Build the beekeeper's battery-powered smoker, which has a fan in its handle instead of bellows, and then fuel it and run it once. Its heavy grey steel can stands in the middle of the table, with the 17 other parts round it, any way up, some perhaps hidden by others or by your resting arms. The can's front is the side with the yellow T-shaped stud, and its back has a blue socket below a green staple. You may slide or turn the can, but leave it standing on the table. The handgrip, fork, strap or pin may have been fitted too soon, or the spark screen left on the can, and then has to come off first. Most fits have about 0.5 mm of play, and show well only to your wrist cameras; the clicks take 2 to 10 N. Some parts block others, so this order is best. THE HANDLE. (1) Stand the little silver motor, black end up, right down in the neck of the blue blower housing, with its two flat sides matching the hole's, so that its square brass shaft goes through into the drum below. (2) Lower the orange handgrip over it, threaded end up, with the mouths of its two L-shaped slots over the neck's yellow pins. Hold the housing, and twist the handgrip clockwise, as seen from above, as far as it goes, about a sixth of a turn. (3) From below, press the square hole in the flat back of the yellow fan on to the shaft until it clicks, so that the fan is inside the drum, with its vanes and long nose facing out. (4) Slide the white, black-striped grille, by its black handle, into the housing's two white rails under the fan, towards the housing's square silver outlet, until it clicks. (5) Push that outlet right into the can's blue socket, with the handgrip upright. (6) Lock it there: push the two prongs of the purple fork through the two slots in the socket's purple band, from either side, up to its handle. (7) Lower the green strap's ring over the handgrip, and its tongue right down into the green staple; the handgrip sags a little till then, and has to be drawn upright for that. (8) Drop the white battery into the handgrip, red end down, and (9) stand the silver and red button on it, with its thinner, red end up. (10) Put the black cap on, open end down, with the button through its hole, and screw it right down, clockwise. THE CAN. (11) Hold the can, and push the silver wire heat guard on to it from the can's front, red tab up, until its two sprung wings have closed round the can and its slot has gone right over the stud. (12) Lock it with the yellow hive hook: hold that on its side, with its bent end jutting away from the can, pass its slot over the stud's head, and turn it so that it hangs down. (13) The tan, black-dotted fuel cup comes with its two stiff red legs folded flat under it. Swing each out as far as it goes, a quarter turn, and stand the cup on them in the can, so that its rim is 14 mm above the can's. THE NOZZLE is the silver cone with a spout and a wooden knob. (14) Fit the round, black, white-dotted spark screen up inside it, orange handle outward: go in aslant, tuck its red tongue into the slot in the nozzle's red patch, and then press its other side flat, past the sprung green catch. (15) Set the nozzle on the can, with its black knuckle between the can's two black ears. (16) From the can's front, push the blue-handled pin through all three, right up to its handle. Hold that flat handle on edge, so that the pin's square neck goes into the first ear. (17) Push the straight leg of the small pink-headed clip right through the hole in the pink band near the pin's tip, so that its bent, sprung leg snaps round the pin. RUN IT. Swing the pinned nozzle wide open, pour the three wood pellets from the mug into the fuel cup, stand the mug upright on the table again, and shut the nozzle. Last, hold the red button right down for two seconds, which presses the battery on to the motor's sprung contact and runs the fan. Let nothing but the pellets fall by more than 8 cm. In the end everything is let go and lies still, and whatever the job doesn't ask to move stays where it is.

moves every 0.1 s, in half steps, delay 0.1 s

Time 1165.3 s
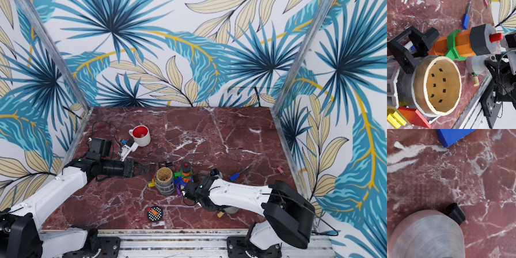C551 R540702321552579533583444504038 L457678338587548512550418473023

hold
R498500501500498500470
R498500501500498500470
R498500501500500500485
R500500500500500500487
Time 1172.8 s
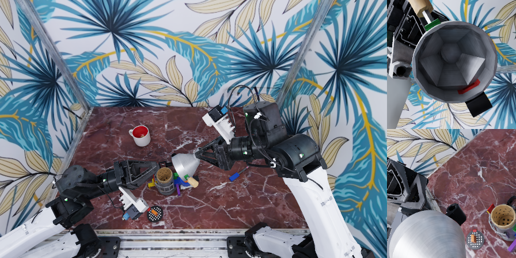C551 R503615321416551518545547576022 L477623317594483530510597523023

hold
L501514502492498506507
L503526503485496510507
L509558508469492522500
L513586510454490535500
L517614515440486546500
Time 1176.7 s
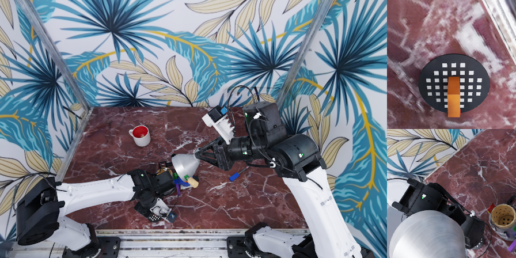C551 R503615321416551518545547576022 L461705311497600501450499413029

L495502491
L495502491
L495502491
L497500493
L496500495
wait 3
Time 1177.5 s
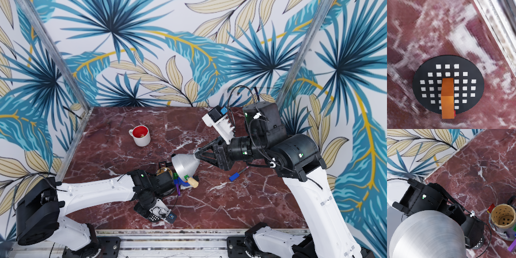C551 R503615321416551518545547576022 L461706310496600500450498414029

hold
L502508499
L505516496
L506524498
L508528501
L511526501
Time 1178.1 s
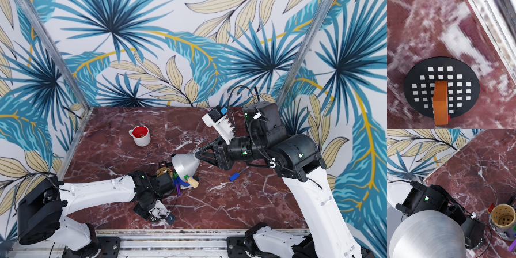C551 R503615321416551518545547576022 L460708309495600498449496414029

L513522503503502495500
L514518504503502495500
L514518504503500495500
L514520504
L512520506
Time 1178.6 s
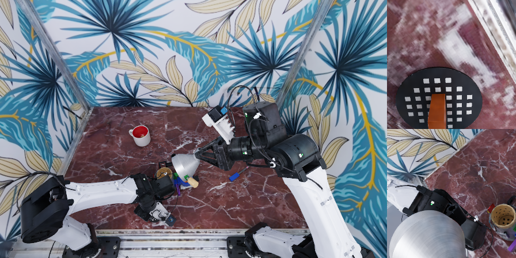C551 R503615321416551518545547576022 L460712309495600498449496414029

L512514506
L512508506
L511502504
L510502502
L507502502
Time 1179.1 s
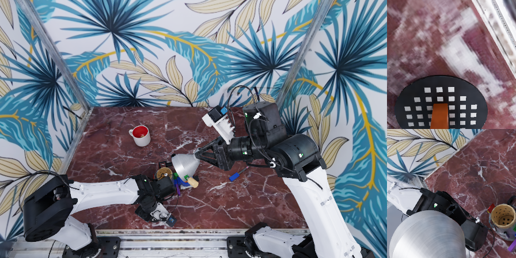C551 R503615321416551518545547576022 L460714309496600499449497414029

L507502502
L507502502
L508502504
L507502502
L507500502
L506502501
L506500501
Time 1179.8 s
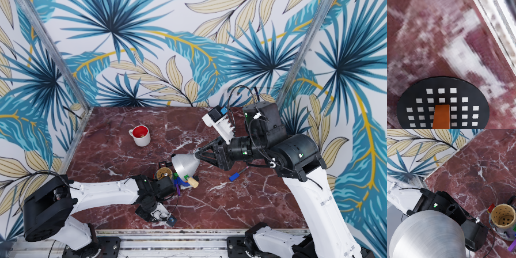C551 R503615321416551518545547576022 L461714309496600499449497414029

L506500501
L506500501
L506500501
L506500501
L504500502
L504500502
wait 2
L503506503
L503512503
L501512502
L500508500
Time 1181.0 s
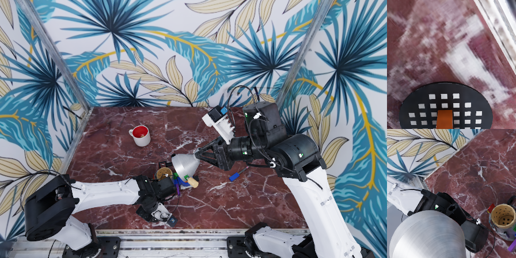C551 R503615321416551518545547576022 L461715309496600499449498414029

hold
hold
L498502501500500500471
L498500501500500500471
L497500500500500500488
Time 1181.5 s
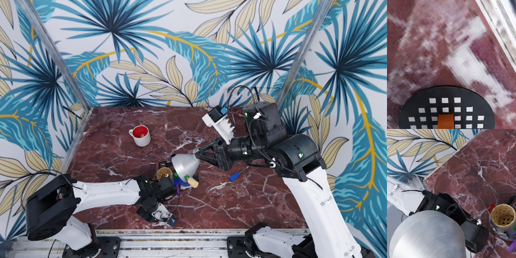C551 R503615321416551518545547576022 L461716309497600500449498414011

L497500500500500500492
L497500500500500500492
L497500500500500500492
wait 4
L499492498
L499482498
L500458500500500497491
L502434499502502493491
L513404503511506476491
L522386505519512459491
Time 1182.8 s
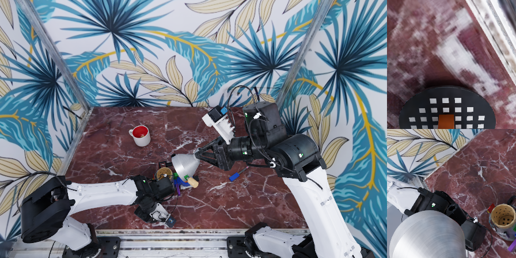C551 R503615321416551518545547576022 L460714308496600499449497414010

L528376506527518442491
L528378503531524431491
L527386501533526427491
L535386505535528423491
L542380510539528417491
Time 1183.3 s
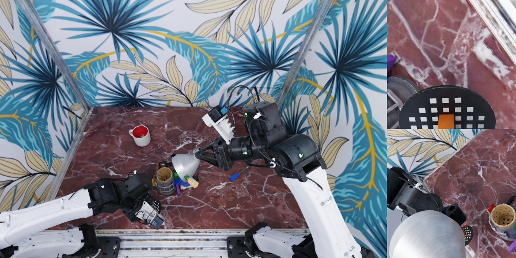C551 R503615321416551518545547576022 L463690308537592515446535423010

L547374511542528415491
L550366508544530411491
L552356507545532409491
L549350507547532408491
L547342503548532407491
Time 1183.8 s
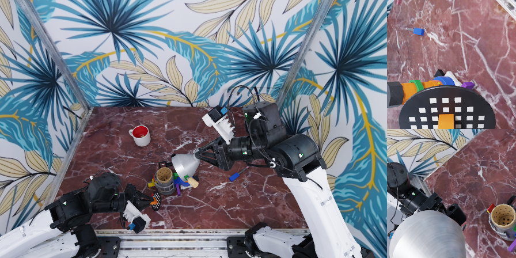C551 R503615321416551518545547576022 L466675308574562524461570440010

L543338499549532409491
L539340497549530411491
L531342493547526418491
L521344494545524422491
L512356493539520430491
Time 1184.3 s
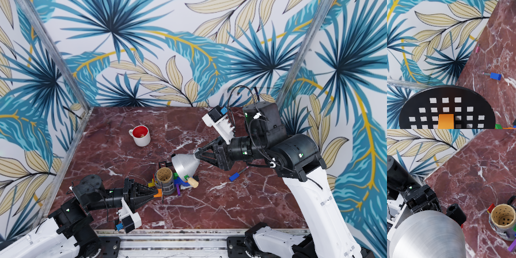C551 R503615321416551518545547576022 L474655309598511518496593463009

L505368493536516437491
L500380490533512442491
L495388491531510446491
L492400491528506452491
L490408490524506457491
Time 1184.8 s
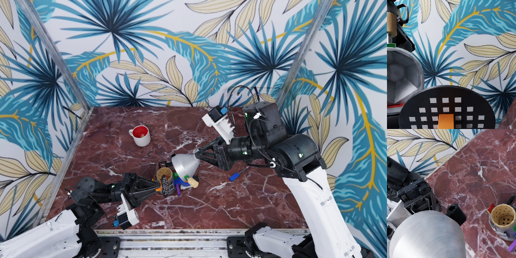C551 R503615321416551518545547576022 L477642309598482507519595474010

L490416490523504461491
L490424490519504466491
L494432492517502471491
L497438497514502476491
L504442499512500480491
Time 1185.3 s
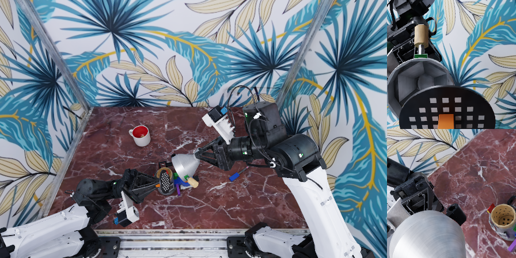C551 R503615321416551518545547576022 L478636310595469503531593480010

L508442504509498482491
L505442503509498482491
L503446507507496484491
L500452510506494485491
L498452510506494485491
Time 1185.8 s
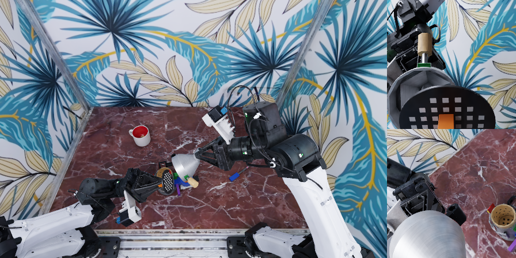C551 R503615321416551518545547576022 L480635309594467499533593481010

L495452509506492485491
L495454509506492485491
L495454509507492487491
L495454509507494487491
L495454509506494488491
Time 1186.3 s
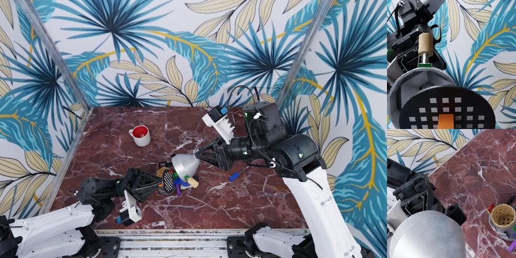C551 R503615321416551518545547576022 L481634309594466499533592481010

L496454508506494488491
L496456508506494488491
L495458509506494488491
L496458508506494488491
L495458507506494488491
L495458509506494488491
L495458509506494488491
L496458508506494488491
L495458507506494488491
L495458509506494488491
L495458509506494488491
L496458508506494488491
L500500500500500500491
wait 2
L500492503
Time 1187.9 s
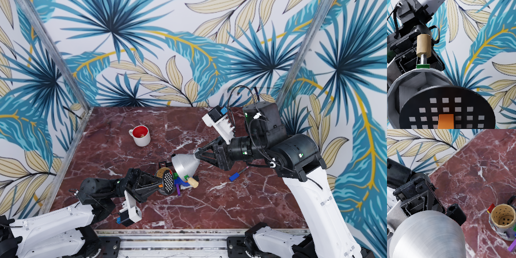C551 R503615321416551518545547576022 L481635309594467499532593480010

L498488504
L498486504
L498486504
L498486504
L498488504
L498486504
L498488504
L498488504
L498488504
L500486503
L494482502503496495491
L490476503504494492491
L484466503506492488491
L480458504506492485491
L482454507507490484491
